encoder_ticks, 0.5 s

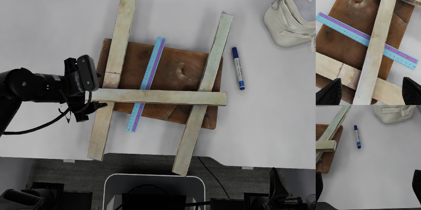R joints 1 0 -29 -1 67 1, 97 -308 253, 85 1 -53, -1 -100 -3, 99. L joints -13 80 -55 -33 52 80, 281 144 203, 22 -50 -83, -96 -28 -8, 68. Camera 102 -9 859, 22 1 -98, 4 -100 0
2065,2048,1713,2040,2806,2059,99,1905,2955,1420,1669,2642,2959,68

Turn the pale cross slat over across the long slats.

2065,2048,1713,2040,2806,2059,99,1825,3215,1328,1483,2625,3221,67
